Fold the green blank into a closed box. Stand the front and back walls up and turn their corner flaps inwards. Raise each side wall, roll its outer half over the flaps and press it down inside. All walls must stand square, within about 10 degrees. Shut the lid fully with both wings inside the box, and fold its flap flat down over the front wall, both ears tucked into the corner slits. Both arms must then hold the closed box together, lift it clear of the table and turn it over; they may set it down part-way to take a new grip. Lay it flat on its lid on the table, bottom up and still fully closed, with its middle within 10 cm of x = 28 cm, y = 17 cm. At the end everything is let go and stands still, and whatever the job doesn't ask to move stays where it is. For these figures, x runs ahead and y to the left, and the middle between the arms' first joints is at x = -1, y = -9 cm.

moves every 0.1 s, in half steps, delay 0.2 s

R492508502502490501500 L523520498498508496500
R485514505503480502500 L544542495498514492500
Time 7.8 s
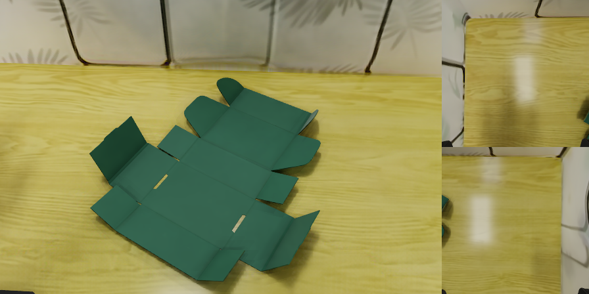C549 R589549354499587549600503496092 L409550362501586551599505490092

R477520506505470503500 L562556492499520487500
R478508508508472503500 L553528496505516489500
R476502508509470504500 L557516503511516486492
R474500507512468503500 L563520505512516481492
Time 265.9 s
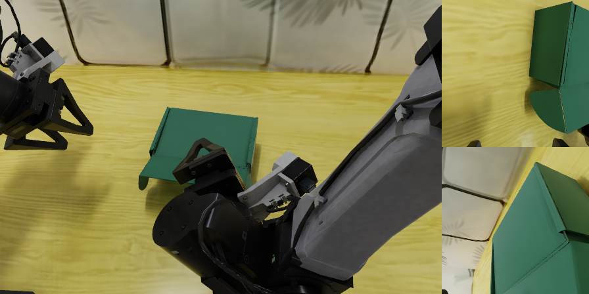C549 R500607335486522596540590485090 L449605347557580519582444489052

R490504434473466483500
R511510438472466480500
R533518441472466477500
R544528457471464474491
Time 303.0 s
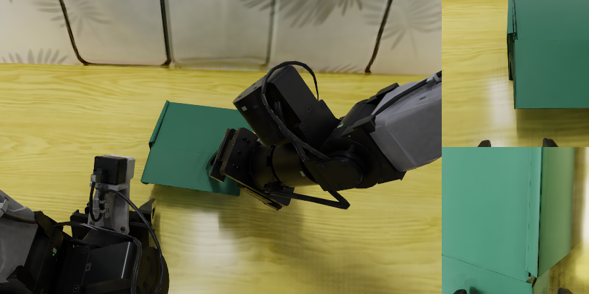C549 R505616343454573551580558489064 L470622334520536591598501478038

L485498509510494511500
L488500507508496510500
L492500505505498508500
L496500502501498506500
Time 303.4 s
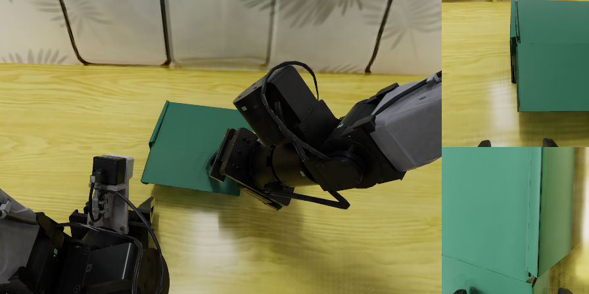C549 R505616343454573551580558489064 L469622334518533593598504480038

hold
hold
hold
hold
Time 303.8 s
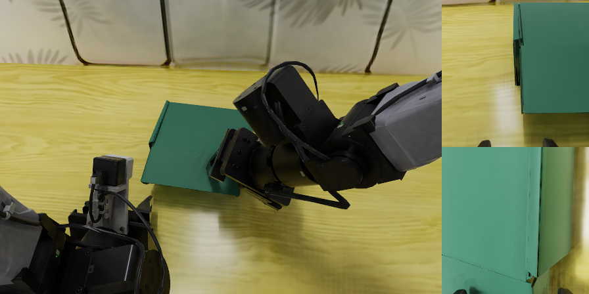C549 R505616343454573551580558489064 L469621334517533593598506480038

hold
hold
hold
L503506507499500497493
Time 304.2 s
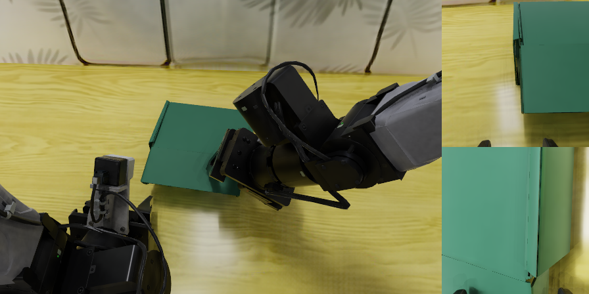C549 R506616343454573551581558489064 L468621334516533593598507480038

L505510515499500497493
L506514520500498500491
L508516522499500497494
L512512522498504496495
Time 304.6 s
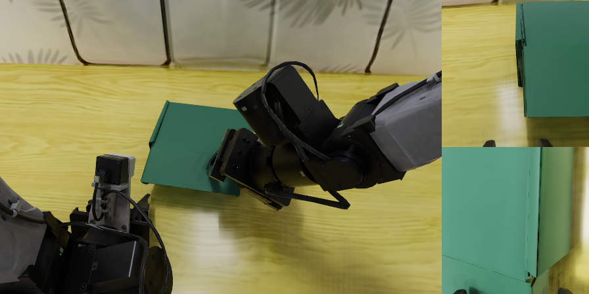C549 R506616343454573551581558489064 L468622336514532594598509483029

L515508524497506493500
L514506516496506495500
L514508511496508495500
L512508510495508497500
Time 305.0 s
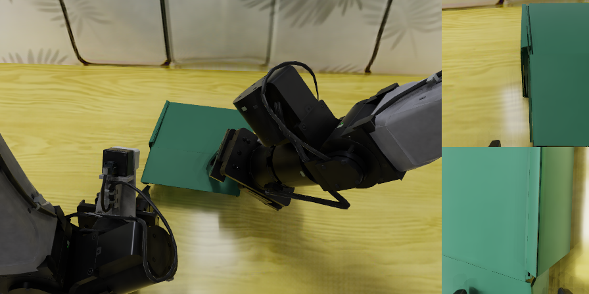C549 R506616343454573551581558489064 L469623341512531594598509485025

L511508512495508497500
L510508511495508497500
L508508505496510495500
L504508500496508495500
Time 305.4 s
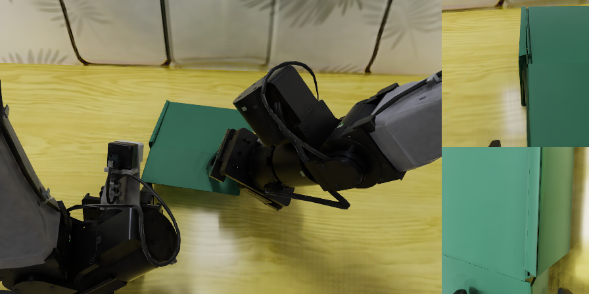C549 R506616343454573551581558489064 L469623343511531594598509485025

L502506497496508495500
L502506497496508495500
L500506496495508497500
L498506496495506497500
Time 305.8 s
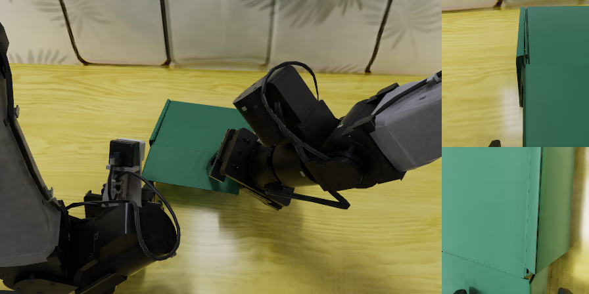C549 R506616343454573551581558489064 L469623344512531594598509484025

L499508497495506497500
L499506497495506497500
L500506496495506497500
L500506496496506495500
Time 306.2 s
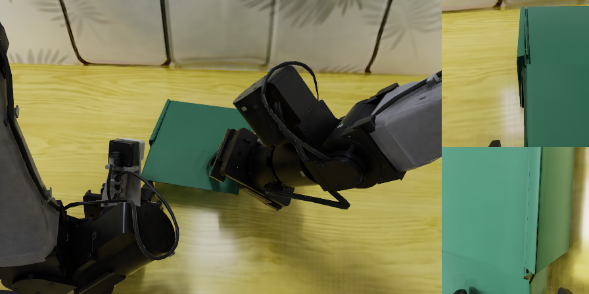C549 R506616343454573551581558489064 L469623344512531594598509484025

L502504497496506495500
L504502498496504495500
L506502499
hold
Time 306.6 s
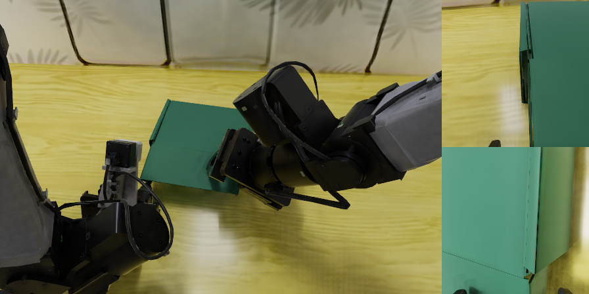C549 R506616343454573551581558489064 L469624343515533593598508482025

hold
hold
hold
L499498502
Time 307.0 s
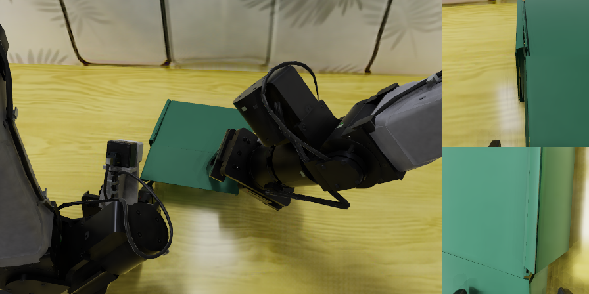C549 R506616343454573551581558489064 L469625344515534593598507481025

L497498501
hold
L497498501
L494498501
L494498501
L494498501
L497498501
L496498500
L496498500
L497498501
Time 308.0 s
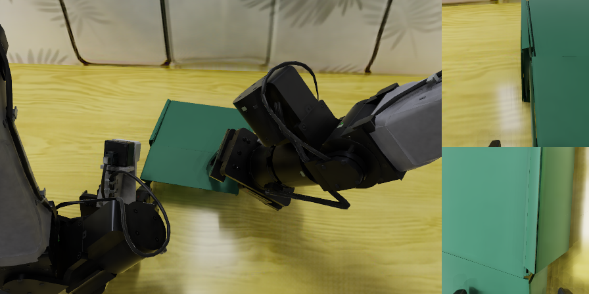C549 R506616343454573551581558489064 L468625344515534593598507482025

hold
hold
hold
hold
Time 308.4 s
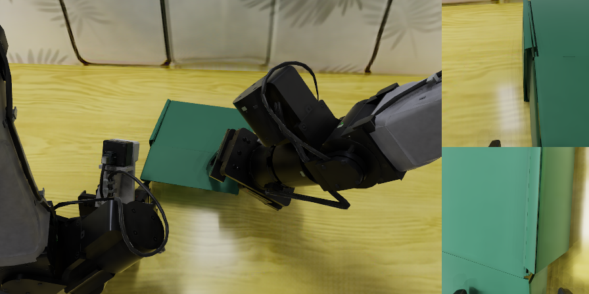C549 R506616343454573551581558489064 L468625344515534593598507482025

L498498499
hold
L500498500
L500496500
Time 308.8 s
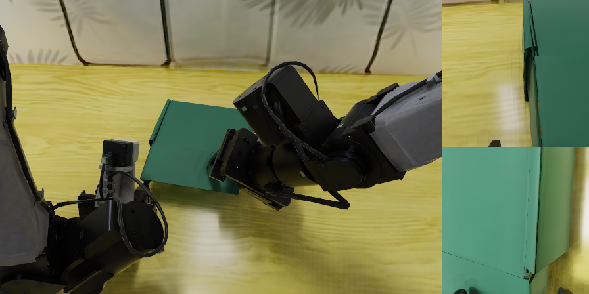C549 R506616343454573551581558489064 L468625344515534593598507481025

L500496500
L499498502
hold
L497502501
hold
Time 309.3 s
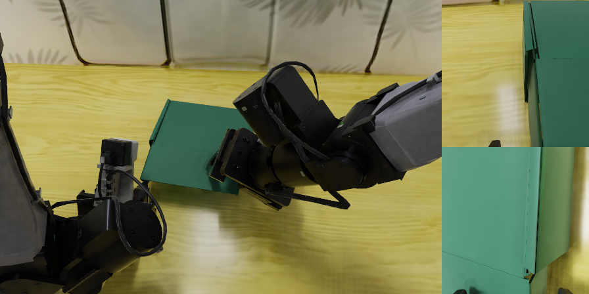C549 R506616343454573551581558489064 L468624344515533593598507481025

hold
hold
hold
hold
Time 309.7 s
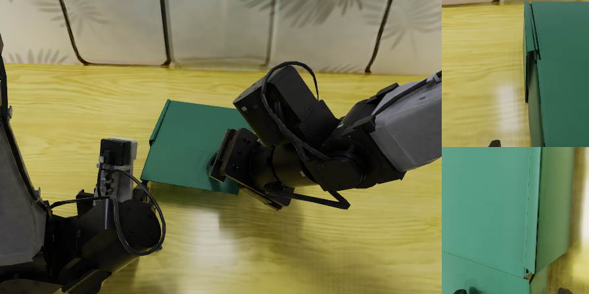C549 R506616343454573551581558489064 L468624344516533593598506481025

R508490498 L501502498
R516482494 L504502498
R523474491 L507502497
R525468490 L509502497
R532468499503486502492 L508502488
R539472506505474503492 L506502480
R545474512507464504490 L504500472
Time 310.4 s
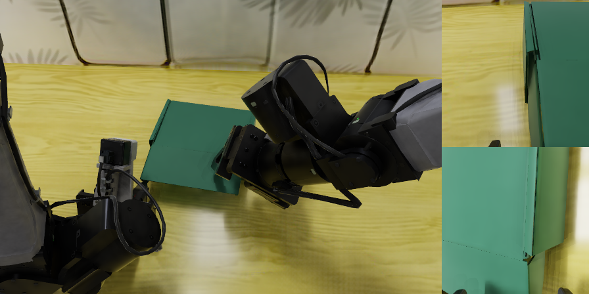C549 R509611342452572551580560491058 L467625343516534593598507481025

R540472509508456505494 L502494471
R531468503511448509491 L500488462506494499500
R527466498511446509493 L501484453506492499500
R516480501512442510489 L515484462507492500500
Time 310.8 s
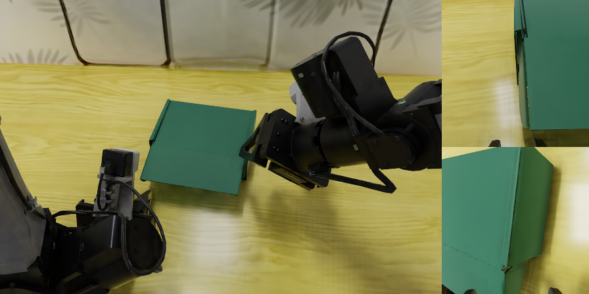C549 R518608346444569547579562503046 L470626337519536591597506477025

R505490503513438513492 L522482476508488503500
R498498511515436514489 L526484488508488505500
R495502516516434515492 L531486489509490508500
R489488524519436519489 L542494487510494511500
